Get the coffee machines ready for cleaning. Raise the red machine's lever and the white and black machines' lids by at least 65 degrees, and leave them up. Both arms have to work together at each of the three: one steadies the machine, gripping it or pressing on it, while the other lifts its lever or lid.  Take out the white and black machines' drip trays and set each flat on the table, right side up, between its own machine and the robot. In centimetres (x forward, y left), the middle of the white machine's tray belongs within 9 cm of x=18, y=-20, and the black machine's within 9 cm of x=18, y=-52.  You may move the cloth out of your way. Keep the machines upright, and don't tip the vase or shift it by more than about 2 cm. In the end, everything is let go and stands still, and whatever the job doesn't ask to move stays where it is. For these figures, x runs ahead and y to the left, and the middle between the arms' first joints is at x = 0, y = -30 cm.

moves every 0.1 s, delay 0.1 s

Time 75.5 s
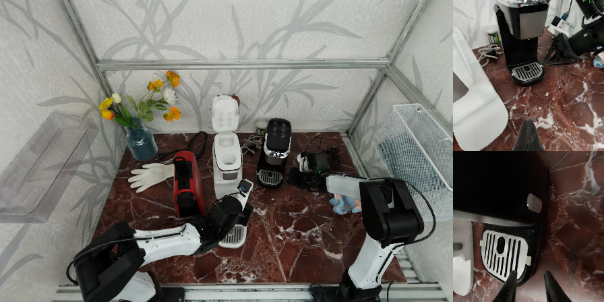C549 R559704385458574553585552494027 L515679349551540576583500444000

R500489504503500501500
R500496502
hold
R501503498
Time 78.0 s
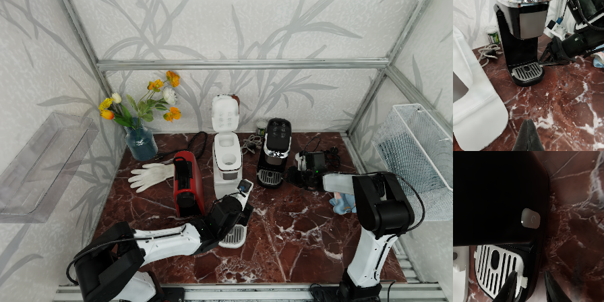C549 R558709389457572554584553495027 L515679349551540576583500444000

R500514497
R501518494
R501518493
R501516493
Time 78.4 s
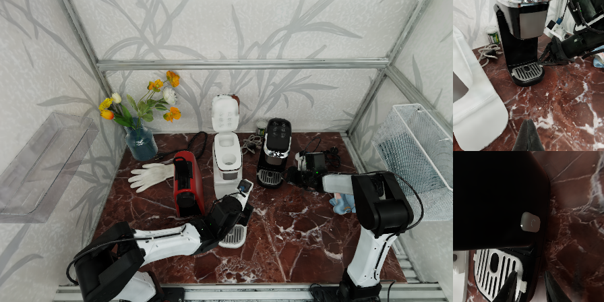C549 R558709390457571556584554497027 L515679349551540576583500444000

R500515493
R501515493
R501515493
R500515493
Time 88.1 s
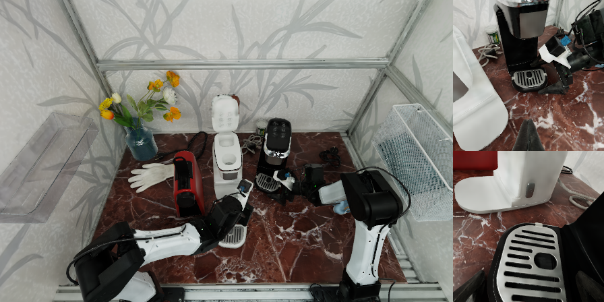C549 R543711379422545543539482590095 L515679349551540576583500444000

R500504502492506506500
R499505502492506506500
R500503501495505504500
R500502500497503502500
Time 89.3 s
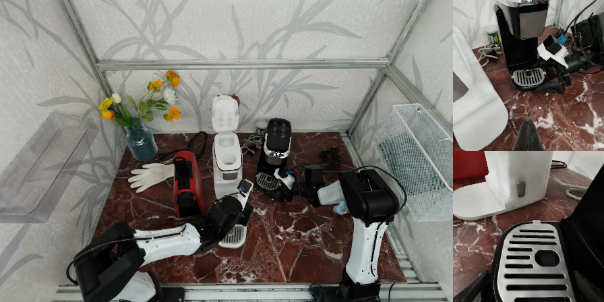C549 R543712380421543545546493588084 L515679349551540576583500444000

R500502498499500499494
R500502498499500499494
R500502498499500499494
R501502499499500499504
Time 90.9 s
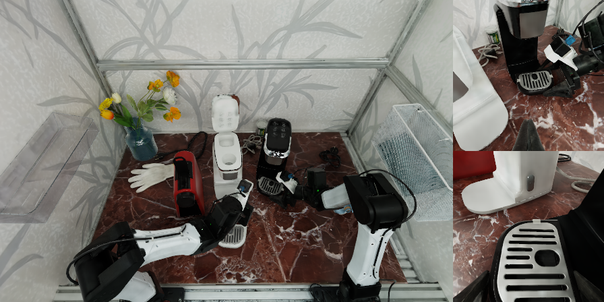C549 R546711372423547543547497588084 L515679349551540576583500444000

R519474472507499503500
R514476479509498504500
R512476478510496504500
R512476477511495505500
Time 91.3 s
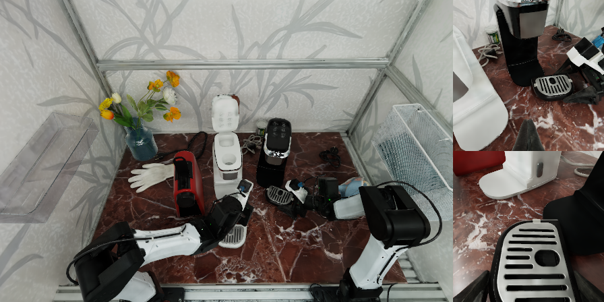C549 R553710361426551543550500587084 L515679349551540576583500444000

R511476479511495505500
R512476477511495505500
R512476475511494505500
R510477478510494505500
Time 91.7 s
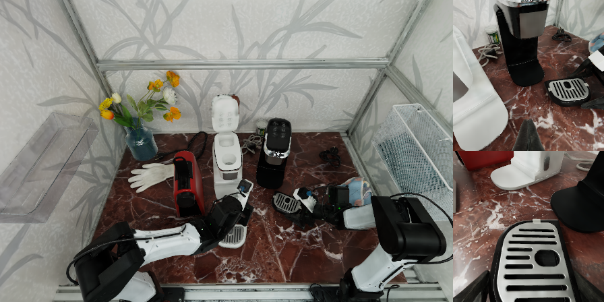C549 R559709351426551544551500586084 L515679349551540576583500444000

R510478475510494505500
R511480472510493505500
R510482473509494505500
R510482471509494505500
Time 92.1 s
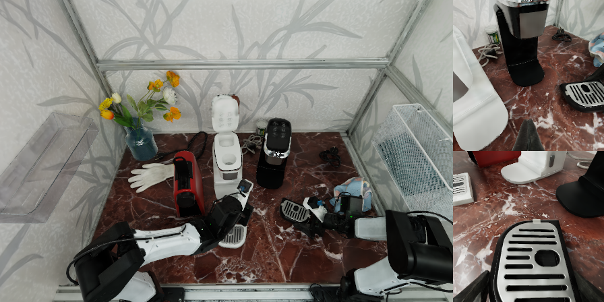C549 R565708342426550545551499586084 L515679349551540576583500444000

R510483468508493506500
R509483471508494506500
R506491473508494506500
R504497476509493506500
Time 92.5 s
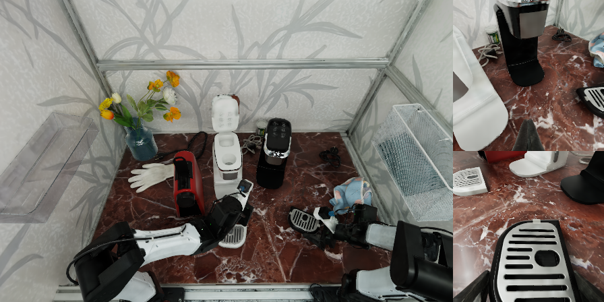C549 R571707333426550544551499586084 L515679349551540576583500444000

R501504485509494506500
R497509493508495506500
R495509502510497505500
R498510508512499504500
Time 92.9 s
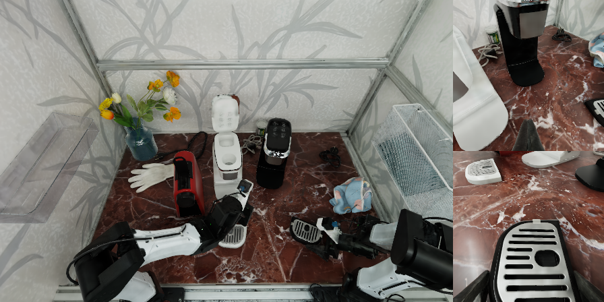C549 R572712325423549540547502588084 L515679349551540576583500444000

R501505511511500502500
R503504509507500500500
R505503507505500497500
R505504507505500496500
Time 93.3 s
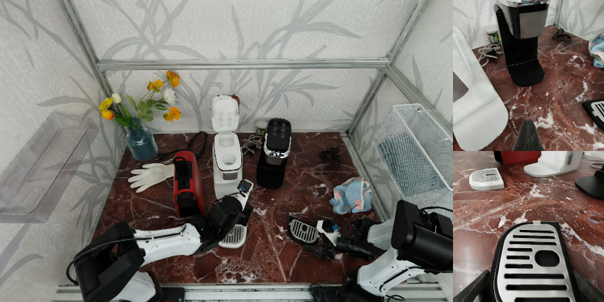C549 R570713326419541542546499589084 L515679349551540576583500444000

R506504507504500495514
R506504507504501495513
R505504506504501496509
R504504503502500496500
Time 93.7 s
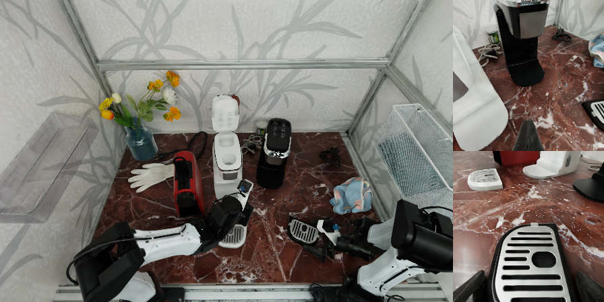C549 R570713327419541543546498589096 L515679349551540576583500444000

R504504503502500496500
R504504503502500496500
R504495503502500496500
R504486503502500496500
R504477503502500496500
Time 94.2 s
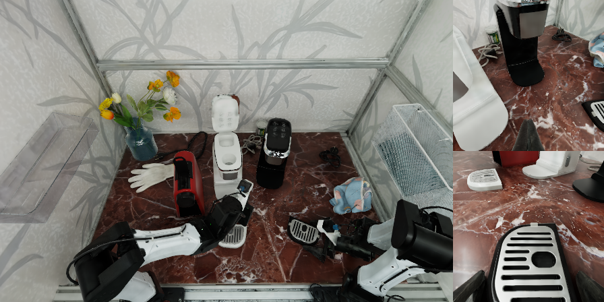C549 R571713327420541543546497589096 L515679349551540576583500444000

R502470503
R499465501
R496463499498500506500
R495471497498500507500
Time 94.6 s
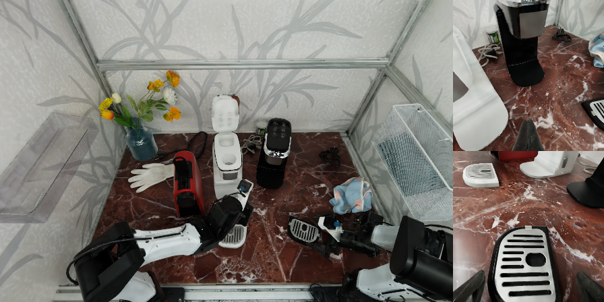C549 R573707328424547545546490588096 L515679349551540576583500444000

R495479497498500507500
R494486497498500507500
R496487500500500506500
R497487502501501506500
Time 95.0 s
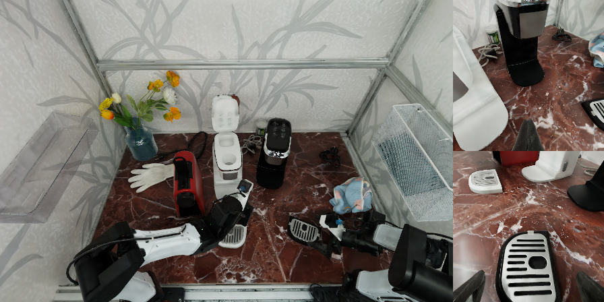C549 R572704327423547543545493589096 L515679349551540576583500444000

R497487503502501506500
R497487503502501505500
R498489503502500505500
R498492502501500504500
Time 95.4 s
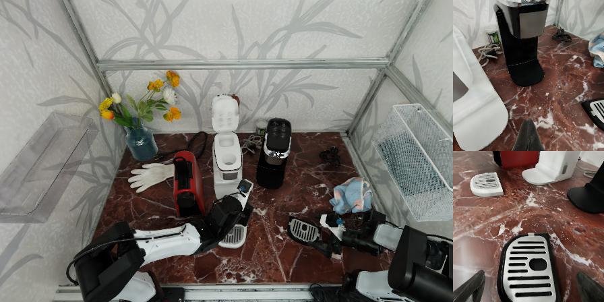C549 R572702327422546543545493589096 L515679349551540576583500444000

R499496501500500503500
hold
hold
hold
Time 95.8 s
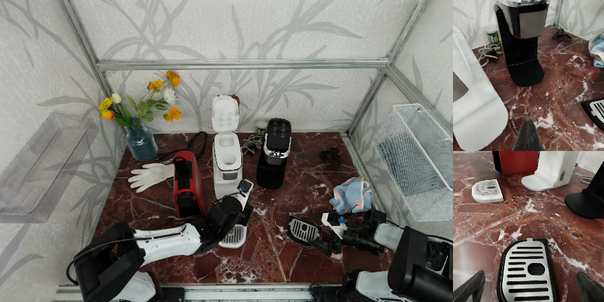C549 R572700328421543544546494589096 L515679349551540576583500444000

hold
hold
hold
hold
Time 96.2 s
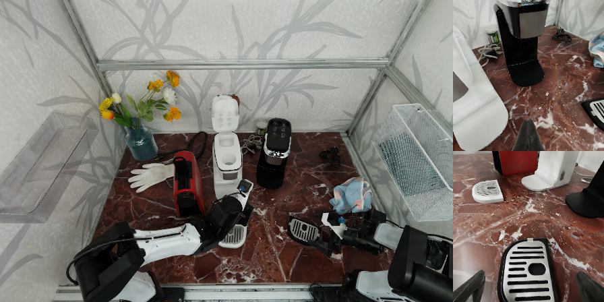C549 R571700328421543544546495589096 L515679349551540576583500444000

R498490508501503501468 L511505509501497499500
R496479515502505503468 L521511519502494499500
R494468522504508504483 L530514527503492498500
R494475517502506504500 L523504524504492496500
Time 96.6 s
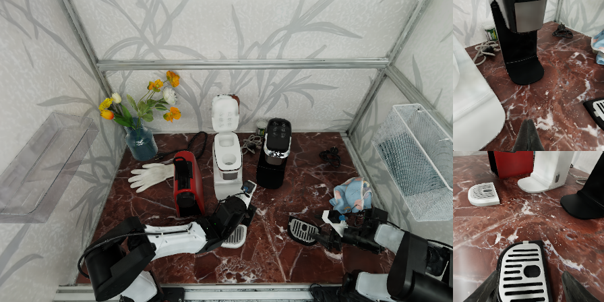C549 R572697330422542547549493587065 L519684350549542576583502445000

R494475519501507506468 L521497526505490494500
R493475521499508508468 L523496530506489493500
R492469524501509508483 L527502534506489494500
R490465528503511507477 L523511534505489496500
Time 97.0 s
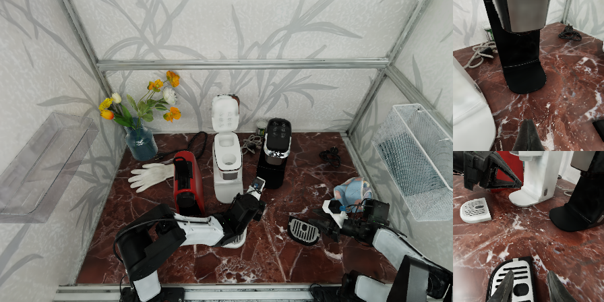C549 R570689336423537552554494584034 L527688358545540580587502451000

R489466532503512507477 L519514533504490496500
R491470533502513506488 L516511531504491496500
R491471538503514506494 L512512532504492496500
R490470541504516506494 L508514533503493497500
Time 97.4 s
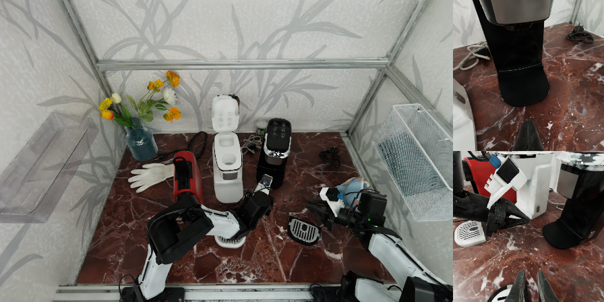C549 R565680342424531557559497580009 L534695366540538583590502456000

R489470541506515506500 L505514532503493497500
R488468545508516506496 L502514531502493498500
R487464549510517506500 L502513529502494498500
R487462547511516506500 L503511526502495498500
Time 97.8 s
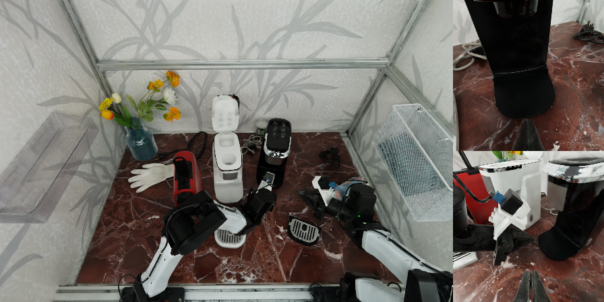C549 R558677351427529562566503575000 L538701373537537585591502459000

R487460548512517506500 L502510524502496498500
R488460546512517506500 L500509521502497498500
R488462543512516506500 L500508518502497498500
R493466534512514506500 L500506515502498498500
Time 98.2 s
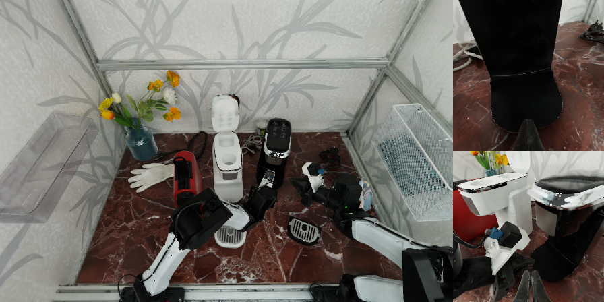C549 R552672362432525569572504569000 L539704378535537586592501462000

R500471523511511505500 L501508514
R503474515510509504500 L500510514
R503475511509507503500 L500513514
R502476510509506503500 L499514512
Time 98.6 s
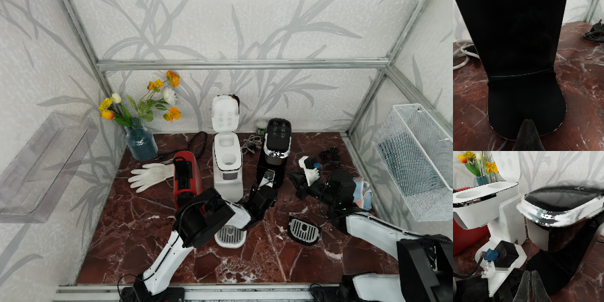C549 R550670367436523574576504564000 L540707380535536586593501462000

R501477509509505503500 L499513510
R500477508509504502500 L499511509
R500479507508503502500 L499509510
R501483505507502502500 L499508510
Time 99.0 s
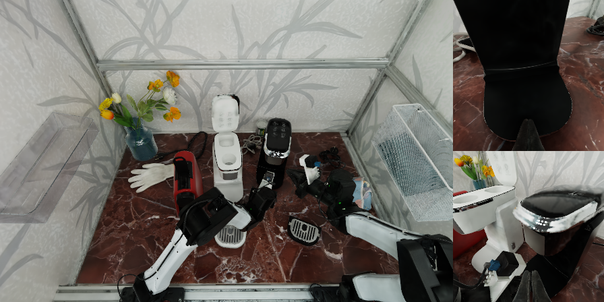C549 R550668368438520576578503562000 L540711381535536586593501462000

R501489502505501501500 L499509510
R500494500 L498511509
R500498499 L497511508
L496511507
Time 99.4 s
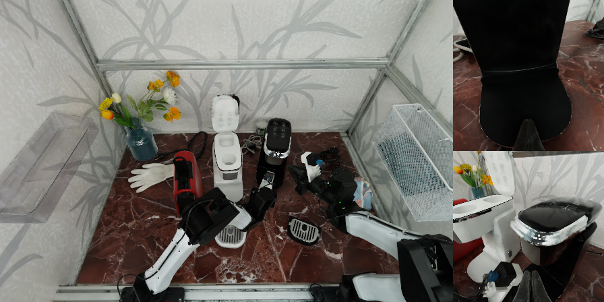C549 R551664370440515578579501561000 L541711382536534587593499462000

L495512507
L495512506
L495512506
L495512506
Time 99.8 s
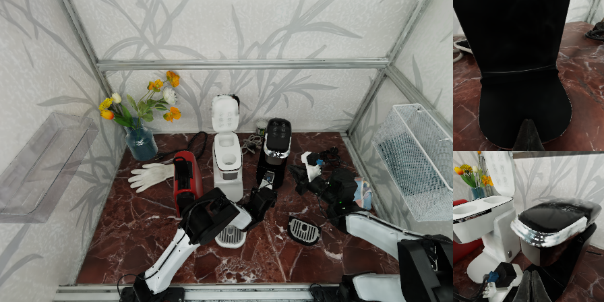C549 R551664370440515578579500561000 L541711382536533587593499462000

R499502499 L495512505499499503500
R499503499 L494512503498499503500
R500502499 L495512500497499503500
R500503499 L495512499497500503500
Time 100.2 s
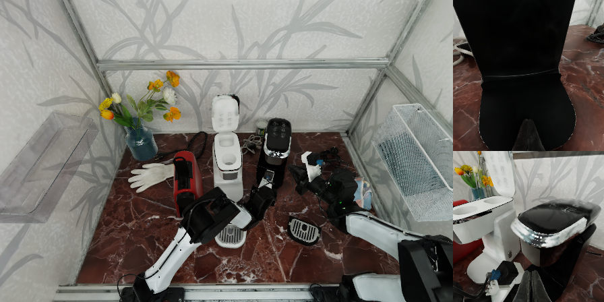C549 R551664370440515578579500561000 L541711384536531588593498463000

R500502499 L495512499497500504500
R500503499 L496511499497500503500
R500502499 L495511499497499503500
R500503499 L495511499497499503500
R500502500 L496511498497499503500
R500502500 L496511498497499503500
R500502500 L496509498498500503500
L496509498498500503500
L496509498498500503500
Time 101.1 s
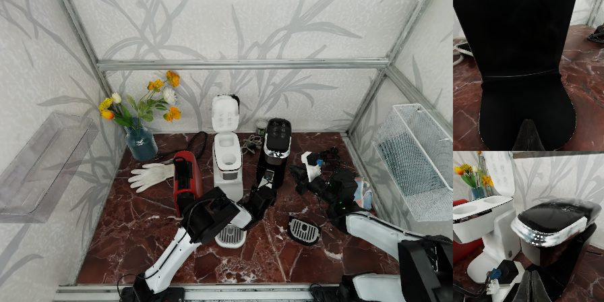C549 R551664369440515578579500561000 L541711384536532588593498463000

L497509498498500502500
L497509498498500502500
L497509498498500502500
L497509498498500502500
L497508498498500502500
L497509498498500503500
L497509498498500503500
R497502509 L497512499498500502500
R494503518 L498515499498500502500
R492502526 L498515499498500502500
R491495531 L498515499498500503500
R494481523505501501500 L498515498497500503500
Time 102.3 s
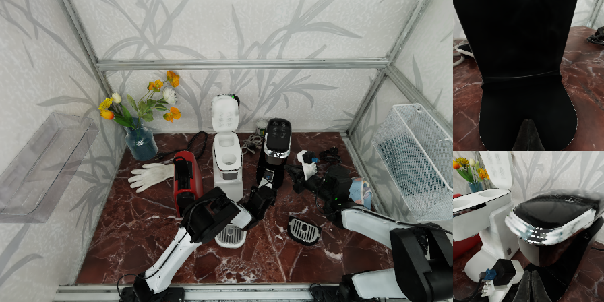C549 R549668374439519577579503562000 L541711385536531588593498463000

R497472515505501501500 L497515497497500503500
R499465511507501503500 L497515497497500503500
R499462511507501505500 L497515497497500503500
R498457514509501507500 L497515497497500504500
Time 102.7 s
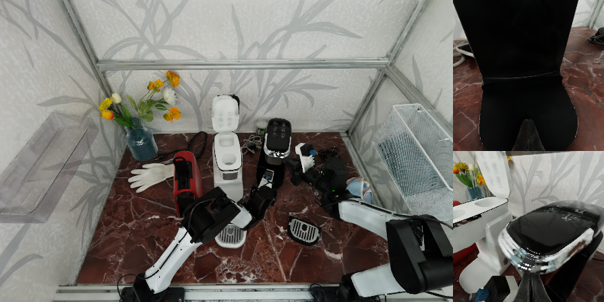C549 R548664378439517577578501562000 L541711385535530589593498464000

R498449517512501509500 L497515497497500503500
R499436523513501509500 L498515496497501503500
R501424529515502508500 L498515496497501503500
R504427527516504507500 L497517496497501504500
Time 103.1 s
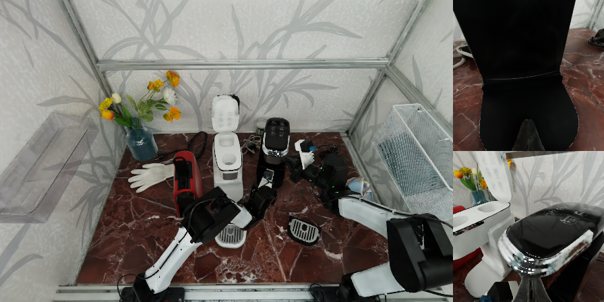C549 R546661380436517575576505564000 L541710385535529589593497464000

R506434523516505506500 L496519495496501505500
R508447522511504505500 L496519495496500505500
R509452524506503504500 L496516495496500505500
R509453526505503503500 L497515494496501505500
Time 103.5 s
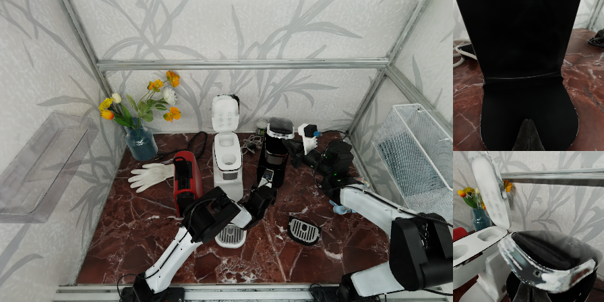C549 R546644386436506577577501564000 L541710385536530589593497464000

R510457529502503503500 L497515494496501505500
R510463531500502502500 L497515494496501505500
R510468531 L497515494497500505500
R511471533 L497515495497500505500
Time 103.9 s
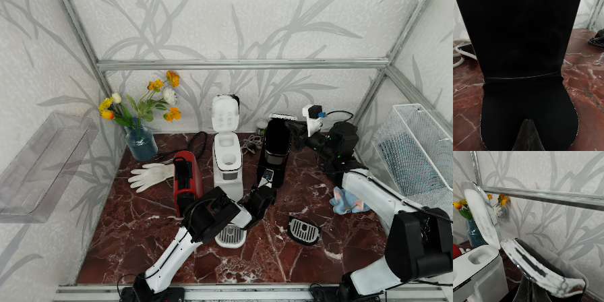C549 R547631394437502578578499563000 L541710385536530589593497464000

R511475533 L497515495496501504500
R511479531 L497515494496501505500
R511483529 L497515494496501505500
R510487526 L497515494497500505500
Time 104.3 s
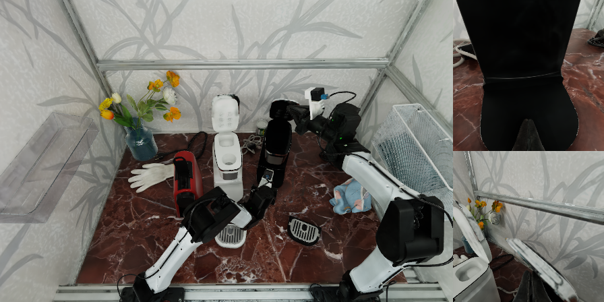C549 R549624403437502578578499563000 L541710385536530589593497464000

R510488525 L497515495497500505500
R510491521 L497515495496501505500
R510493518 L497515494496501504500
R509495516499502502500 L497515494496501504500
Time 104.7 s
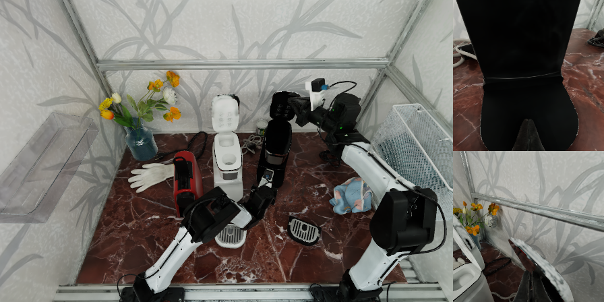C549 R550621409437502577577499563000 L541710385536530589593497464000

R509495516500502502500 L497515494497500505500
R510495516500502502500 L497515495497500505500
R510495516499502502500 L497515495497500505500
R510495516499503502500 L497515494496501504500
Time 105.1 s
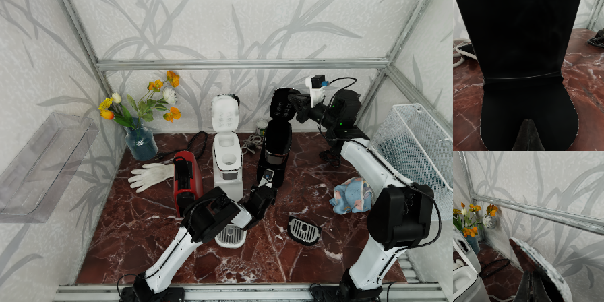C549 R550620412436502577577499564000 L541710385536530589593497464000

R509496514499503502500 L497515494496501504500
R509497511499503502500 L497515494496501505500
R509498509499503502500 L497515495497500505500
R509499508499503502500 L497515495497500505500
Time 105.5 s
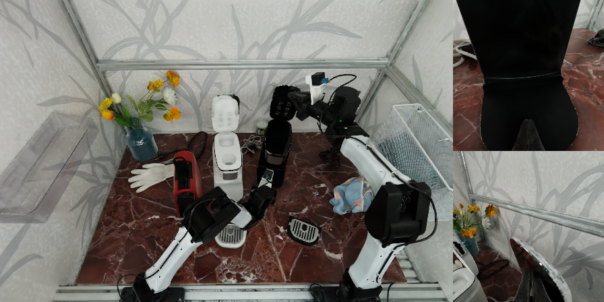C549 R550619414436502577577499564000 L541710385536530589593497464000

R509499509500503502500 L497515494497501505500
R509499508500503502500 L497515494496501504500
R509499508500503502500 L497515495496501504500
R508499506 L497515494496500504500
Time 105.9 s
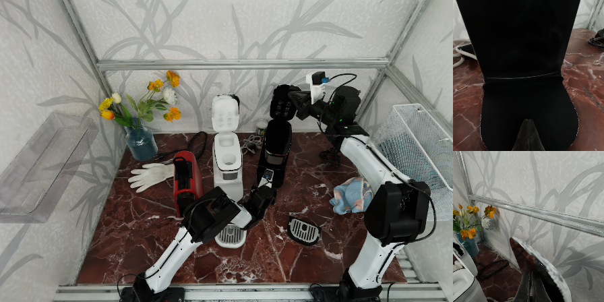C549 R551619415437502577577500563000 L541710385536530589593497464000

R505498504 L497515495497500505500
R502498502 L497515494497500505500
R501497501 L497515494496501505500
R501498501 L497515495496501504500
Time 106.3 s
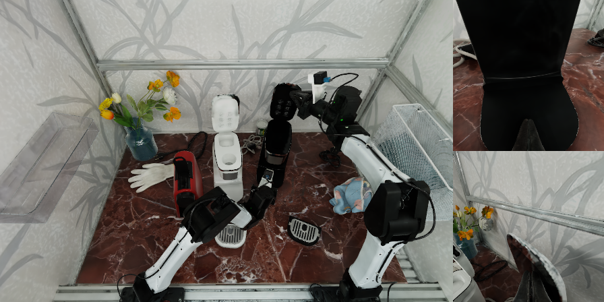C549 R552619416438502578578502562000 L541710385536530589593497464000

R500498500 L497515495496501504500
L497515494497500505500
L497515495497500505500
L497515495497500505500
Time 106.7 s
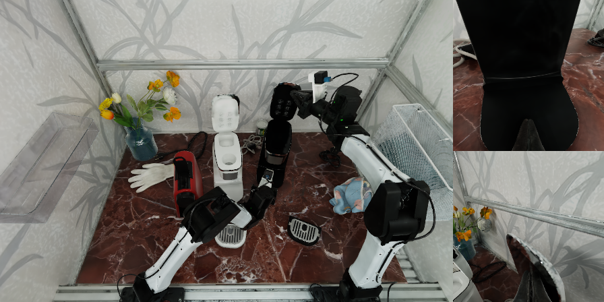C549 R553619416439501579579501561000 L541710385536530589593497464000

L497515494496501504500
R492499486 L497508493496501504500
R484498473 L497501493496500504500
R478498461 L497494492497500505500
R479490464 L497495492497501505500
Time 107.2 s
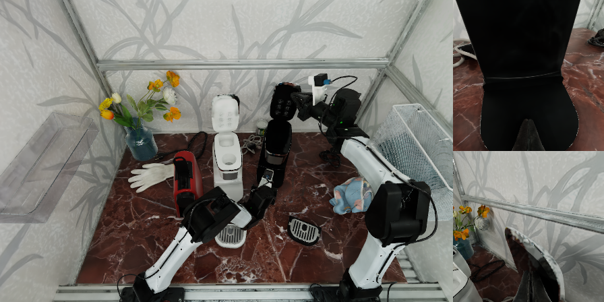C549 R553622414441503580581502559000 L541711385535530588593497464000

R478484459503497500519 L494486485498501503524
R481487456503498500519 L492476479499500502524
R481497453500498500514 L491469476499500501518
R500500500500500500500 L500500500
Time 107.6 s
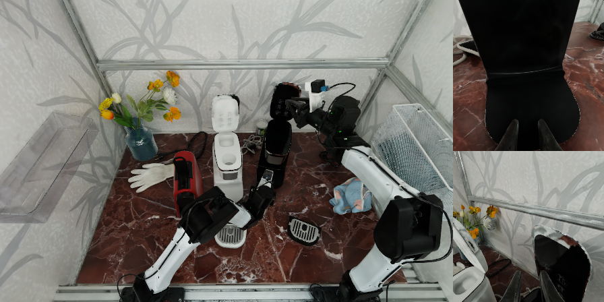C549 R548619404441502580580502559018 L540711384535534588593500463023

R500500500 L500500500
R501504504 L512503510503500497500
R496510494497498499500 L508506506
R495505492498497500500 L507506503
